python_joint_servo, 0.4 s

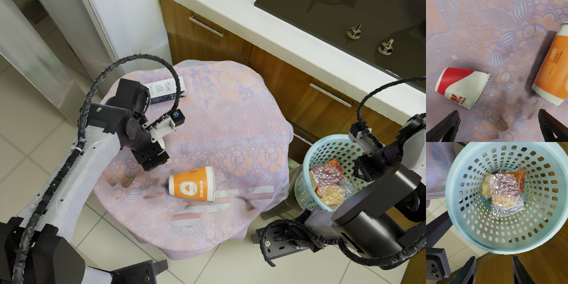R joints -62 85 56 -62 0 -68, 110 -462 74, -1 1 -100, 9 -100 -2, 40. L joints -27 101 81 -60 8 45, 309 64 114, 8 -20 -98, -96 -29 -2, 90. Camera 41 -23 806, 33 -9 -94, -26 -97 0
right.servo_j([-1.090, 1.490, 0.982, -1.080, 0.002, -1.186])
right.gripper.move(0.040)
left.servo_j([-0.476, 1.761, 1.409, -1.051, 0.146, 0.789])
left.gripper.move(0.090)

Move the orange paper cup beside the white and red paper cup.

left.servo_j([-0.602, 1.631, 1.265, -1.108, 0.179, 1.102])
left.gripper.move(0.089)
